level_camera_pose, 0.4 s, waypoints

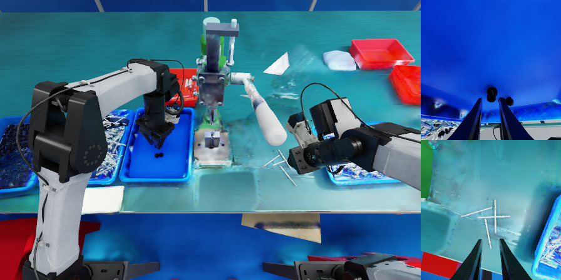R 241 508 235, -11 95 30, 95 0 32, 30. L -181 555 317, -17 94 -28, 86 0 -51, 29. Camera 580, 0 86 51, 100 0 0
R560627309489595530595500532030 L455639329483594472586500449029

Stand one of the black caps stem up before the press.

R560627309489595530595500532029 L454640328483594469587500450029
